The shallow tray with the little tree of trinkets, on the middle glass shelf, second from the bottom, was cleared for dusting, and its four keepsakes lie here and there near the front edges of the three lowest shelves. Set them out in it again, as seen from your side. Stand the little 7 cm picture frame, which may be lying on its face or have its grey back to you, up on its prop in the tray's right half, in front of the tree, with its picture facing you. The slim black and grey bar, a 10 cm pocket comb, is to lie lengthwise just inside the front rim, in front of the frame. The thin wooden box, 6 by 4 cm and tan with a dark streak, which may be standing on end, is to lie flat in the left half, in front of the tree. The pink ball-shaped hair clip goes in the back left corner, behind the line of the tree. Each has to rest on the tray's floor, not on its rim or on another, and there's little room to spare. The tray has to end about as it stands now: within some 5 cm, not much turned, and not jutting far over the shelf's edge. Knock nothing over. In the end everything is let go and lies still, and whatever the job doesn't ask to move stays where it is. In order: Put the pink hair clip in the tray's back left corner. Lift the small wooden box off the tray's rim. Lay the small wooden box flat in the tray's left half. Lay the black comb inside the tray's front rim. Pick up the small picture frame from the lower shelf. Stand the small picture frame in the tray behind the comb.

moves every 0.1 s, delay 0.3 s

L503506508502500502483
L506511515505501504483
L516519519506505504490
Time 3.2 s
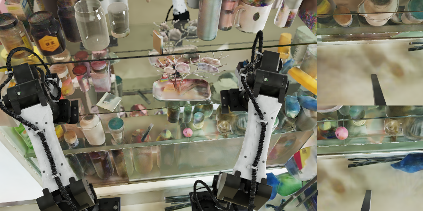C551 R561667382494588547600503507094 L424669373500590544600497508094

L522518519508507505500
L525517518509508504500
L526517518510509504500
L527517519510509503500
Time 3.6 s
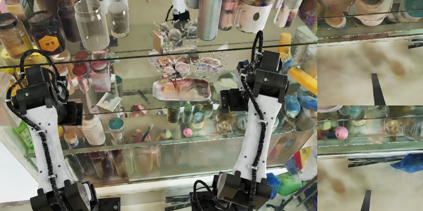C551 R561667382494588547600503507094 L428676376502590543600498501080

L529517520511510503500
L521509518510507502500
L522509517511507501500
L525509518512508501500
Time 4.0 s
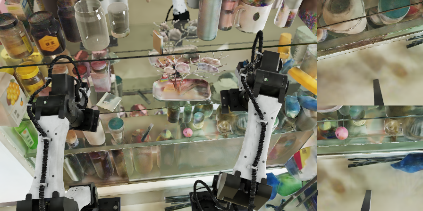C551 R561667382494588547600503507094 L440686380507589545599500484080

L533514517512511501500
L525508516512508500500
L525507518512507499500
L528507519513507499500
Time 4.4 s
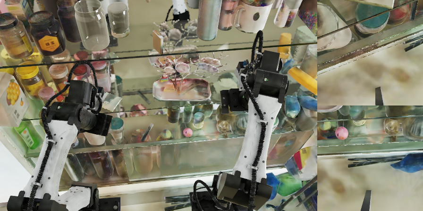C551 R561667382494588547600503507094 L450693382512587547596502471080

L535511519513509499500
L528507518511506499500
L528506519512506498500
L532507520512506497500
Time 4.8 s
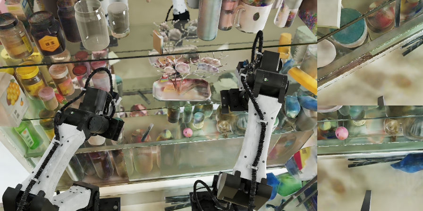C551 R561667382494588547600503507094 L459700384518585550591505459080

L539513518512509497500
L530508516510506497500
L531506517511505496500
L534506517511505495500
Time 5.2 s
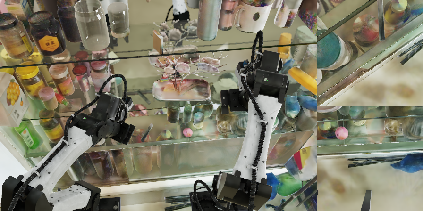C551 R561667382494588547600503507094 L467705387523582553587507452080

L540512515511507495500
L531509514509504496500
L531508514509503495500
L534508515510503494500
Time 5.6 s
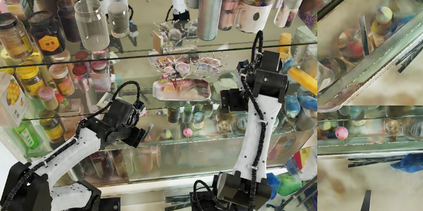C551 R561667382494588547600503507094 L479712389530578554581508442080

L539515513509505494500
L530510511508503494500
L531509513508502493500
L534509514509502492500
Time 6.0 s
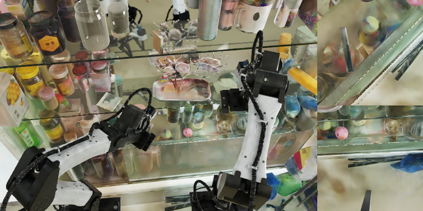C551 R561667382494588547600503507094 L487718390535576555578509438080

L539516512508503492500
L530511510506502493500
L533503514507502490500
L540498519509502487500
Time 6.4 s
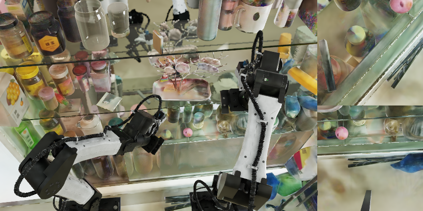C551 R561667382494588547600503507094 L495726391539574554574509434080

L548502519508504486500
L543498516507504487500
L544494521508503485500
L548493526509503482500
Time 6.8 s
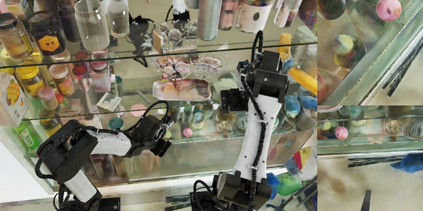C551 R561667382494588547600503507094 L504735393544572554572507431080

L552500527509504482500
L545505531508503483500
L539502534508502483500
L534496536509501483500
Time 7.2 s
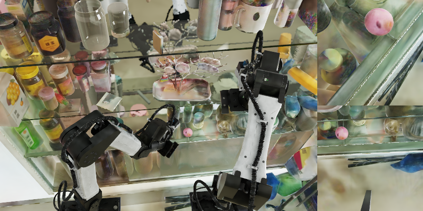C551 R561667382494588547600503507094 L511741397548568555572505431080

L528493534508500484500
L520495528506499488500
L515496521505500491500
L513498515504500493500
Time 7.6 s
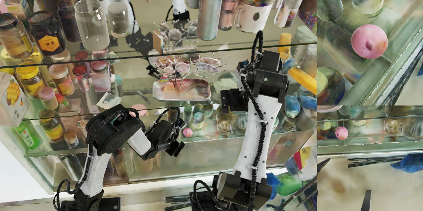C551 R561667382494588547600503507094 L519749403554563556571502429080

L511499512503500495500
L510499512503500495500
L509498512503500495500
L509499512503500496500
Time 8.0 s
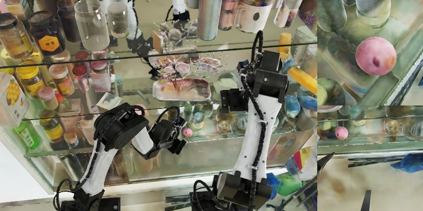C551 R561667382494588547600503507094 L521752407555560557572501430080

L508499512502500496500
L508498512502500496500
L507496511503500496500
L507495510503500496500
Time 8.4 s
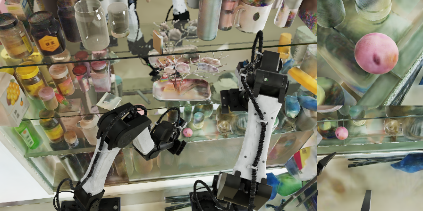C551 R561667382494588547600503507094 L521755408555561557572501430079

L508494509503501496500
L508493510503501495500
L508493510503500495500
L508493509503500495500
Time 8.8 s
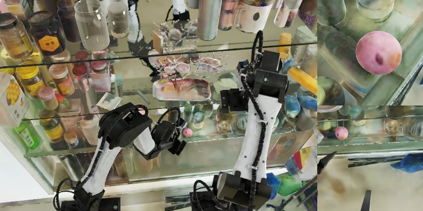C551 R561667382494588547600503507094 L521756408554561557572501431079

L507493507502501496500
L505494504502501497500
L502497502
hold
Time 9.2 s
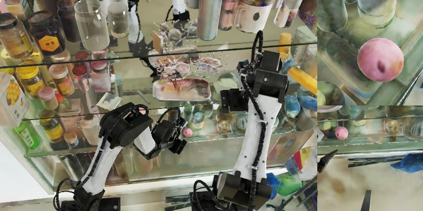C551 R561667382494588547600503507094 L523755410556559558572500431079

hold
hold
hold
L506504505
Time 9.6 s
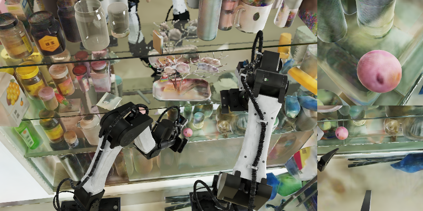C551 R561667382494588547600503507094 L523754411558557559572499430079

L512508510
L517509514
L516509513500500500500
L513509509
L510512505
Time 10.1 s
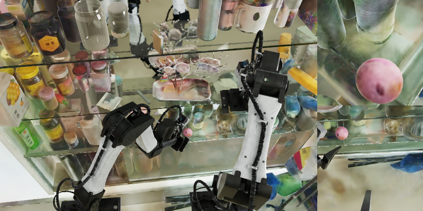C551 R561667382494588547600503507094 L526754413558556559572499430079

L507513502498500502500
L505514501497500503500
L503513499497500503500
L503511499497500503500
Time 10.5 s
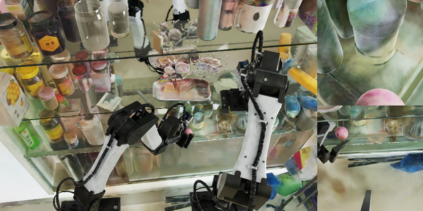C551 R561667382494588547600503507094 L531756419560553560572499430079

L503512499497500503500
L504514499497500503500
L503515498497500503500
L501513496497500503500
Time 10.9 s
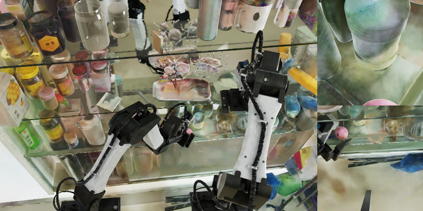C551 R561667382494588547600503507094 L533757420560552561572499430079

L499510496497500503500
L500507496497500503500
L500506496497500503500
L500506495497500503500
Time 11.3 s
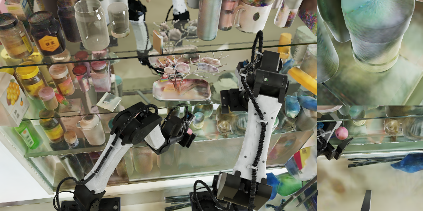C551 R561667382494588547600503507094 L533759421559553560572499430079

L499507495497500503500
L499506496497500503460
L498504498498499502460
L499502498499499501473
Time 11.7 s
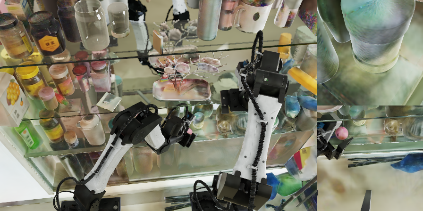C551 R561667382494588547600503507094 L533760421559554560572499430079

L500501499500499500490
L500501499500500500491
L500501498500500500491
hold
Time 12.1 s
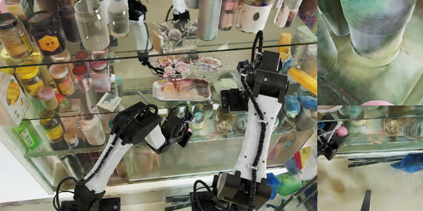C551 R561667382494588547600503507094 L533761420558556559572499430043

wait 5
L496491494499498501490
L492483489499497501490
L491472475501496499490
L491462466503496496490
L497456464504500493490
L503451469506503490490
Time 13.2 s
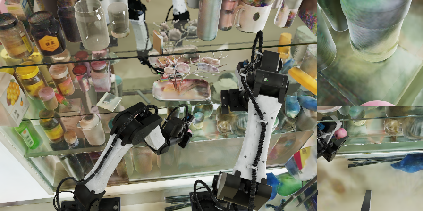C551 R561667382494588547600503507094 L531761416557558559572499431043

L507448474507505488490
L508453483507504488490
L502444480509507488490
L496434475510510487490
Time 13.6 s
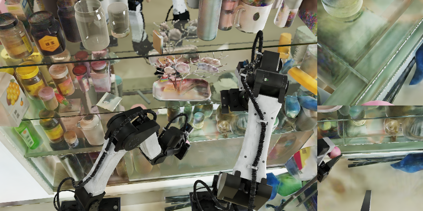C551 R561667382494588547600503507094 L528757402558561555570498429043

L480428476509510487490
L473426482508510487490
L467429487506511487490
L461437489504511489490
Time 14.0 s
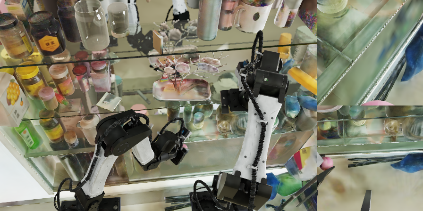C551 R561667382494588547600503507094 L523746391564557552566496425043

L460441491504511489490
L462443490503512489490
L470438494505513488490
L477433497506514487490
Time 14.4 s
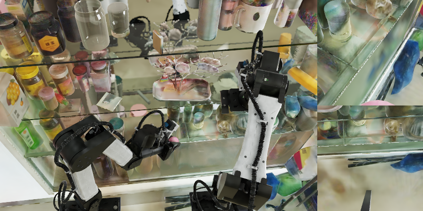C551 R561667382494588547600503507094 L512725389574544551561490421043

L483435495506517487490
L486434495506519487490
L485431507508518488490
L482431518510516489490
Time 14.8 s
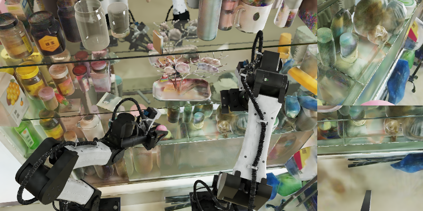C551 R561667382494588547600503507094 L501707391581533548555485418043

L481443525511512492490
L481459525509509496490
L482473524508507498490
L487478516507506499490
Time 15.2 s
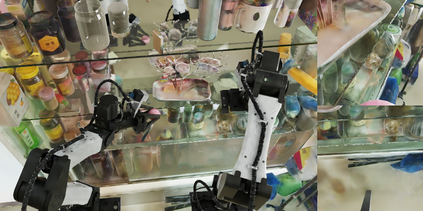C551 R561667382494588547600503507094 L496691398588521543547484413043

L484480519508504499490
L483481520508502500490
L480483523508500500490
L482483520508500500490
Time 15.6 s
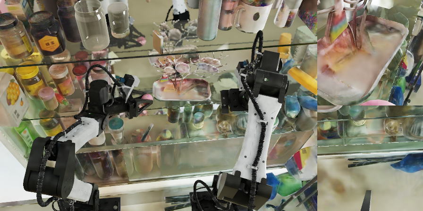C551 R561667382494588547600503507094 L490685408589518542544485412043

L485484515508501500490
L490484509508502500490
L491485507507502500490
L492486507507501500490
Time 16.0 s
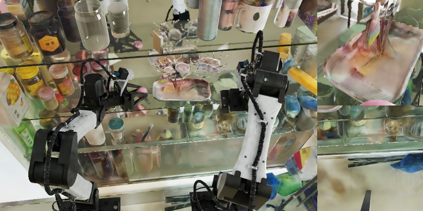C551 R561667382494588547600503507094 L485684416587517545548486413043

L491486508507501500490
L490487508506500500490
L490486508507500500490
L490485508507500500490
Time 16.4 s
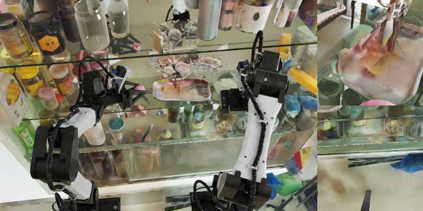C551 R561667382494588547600503507094 L483685418587517546549485414043

L490485509507500500490
L492484507507501500490
L494484505508501500490
L495484502508502500490
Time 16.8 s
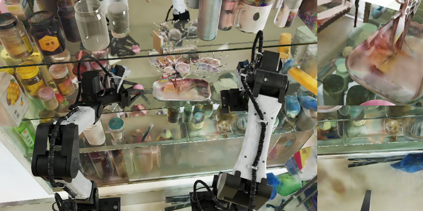C551 R561667382494588547600503507094 L481686420586518548550484415043

L496484502508502500490
L496484502508502500490
L496484502508502500490
L496485501507502500490
L498488500506501500490
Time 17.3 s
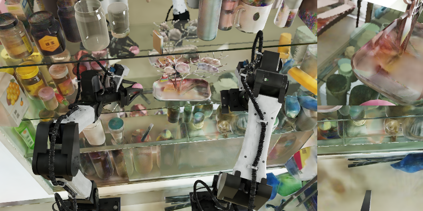C551 R561667382494588547600503507094 L481686421586518548551485415043

L500492499504501500490
L500495499
L500496499
L500497500
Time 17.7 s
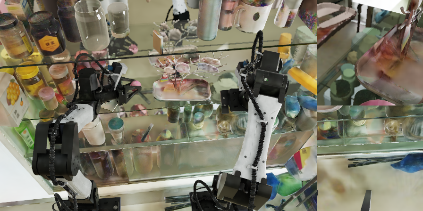C551 R561667382494588547600503507094 L480683421586516548550488414043

L500497500
L500497500
L499498500
L500498500
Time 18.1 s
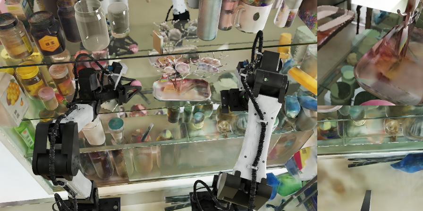C551 R561667382494588547600503507094 L480682421587515547549490413043

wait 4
L509498506501501500490
L519496513503502501490
L528501518503504501490
L536512521500505501490
L532525519496504501490
L527528517494503501490
L516522512495501501490
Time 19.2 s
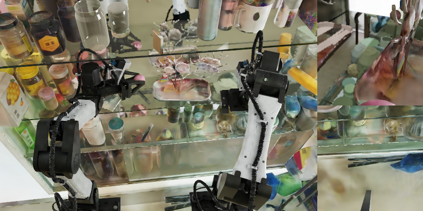C551 R561667382494588547600503507094 L485677424589512544545495411043

L510515509496499501490
L505513506497498501490
L504512506497498501490
L505513505496499501490
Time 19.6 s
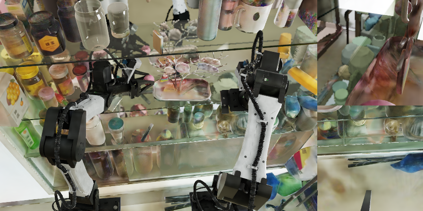C551 R561667382494588547600503507094 L492682427591513539540494409043

L505513505496499500490
L512515510497498500490
L516514513498497500490
L515509512499497500490
L512504510
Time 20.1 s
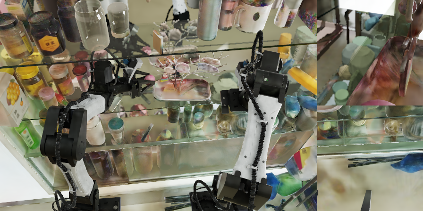C551 R561667382494588547600503507094 L493683428591514540541494409043

L510501509
L510502508
L509502506
L507502505
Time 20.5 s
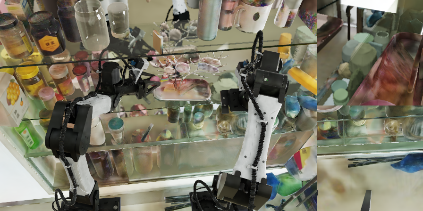C551 R561667382494588547600503507094 L498687431590515541542493410043

L507502504500500499490
L508503504
L509503503499501499490
L507503502
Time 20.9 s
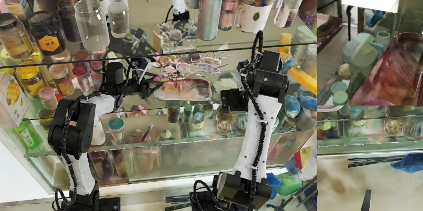C551 R561667382494588547600503507094 L501688432590515541543493410043

L504501502
L502500502
L501500502
L501500502
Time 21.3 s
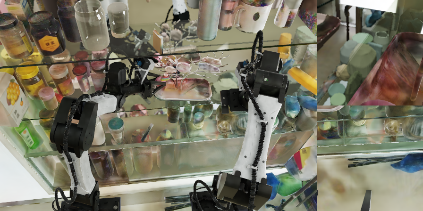C551 R561667382494588547600503507094 L503689433590515540542492409043

L501500502499500499514
L501500501499500499510
L501500501500500500507
L501502499
L500504499
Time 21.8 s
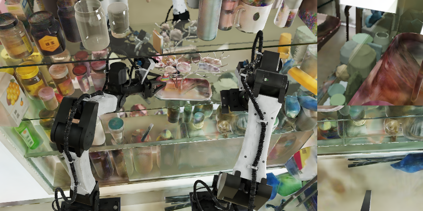C551 R561667382494588547600503507094 L503689433590515540542492410048

L500504499
L499504500
L499504500
L499504500
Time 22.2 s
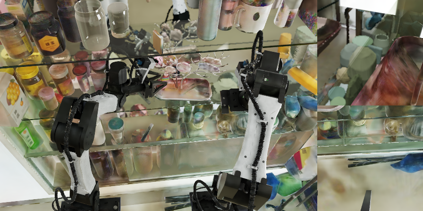C551 R561667382494588547600503507094 L504688433590514540542492409051

L499503499
L499503499
L499503499
L499503499
L500503499
L499503500
L499503500
L500503499
L500502499
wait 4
L489501491498502500500
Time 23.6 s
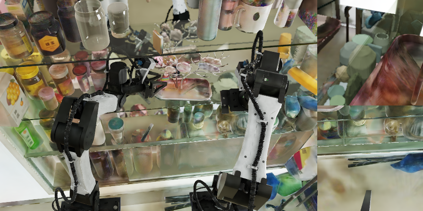C551 R561667382494588547600503507094 L503689433590515540542492410051

L479502483496504501500
L470498479496503501500
L464487476498503500500
L462480472499501499500
L463476470500499498500
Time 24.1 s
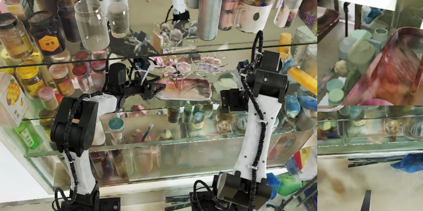C551 R561667382494588547600503507094 L500692432590518540542489410051

L473480473
L476481469503497500500
L476484465505493502500
L480487468505494502500
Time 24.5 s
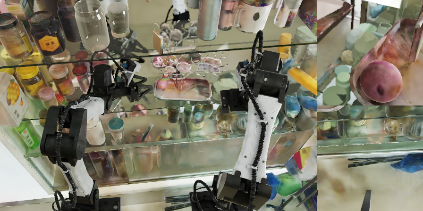C551 R561667382494588547600503507094 L487687427588519544547488413051

L492490469504496503528
L505499468502499505528
L512510460498501506516
L513508465498502505500
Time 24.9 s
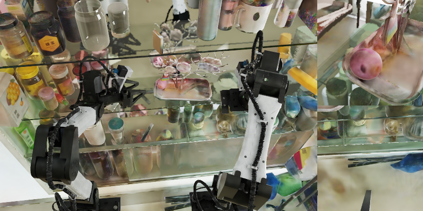C551 R561667382494588547600503507094 L483684418586518549550492414057

L507492462500500505500
L501480459502498506500
L497460456504497505500
L494446459505497503500
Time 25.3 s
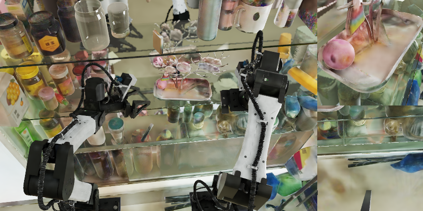C551 R561667382494588547600503507094 L486685408585524548550494414077

L491440466501496501500
L490435469499495498500
L493436465496498496500
L495438462494501494500
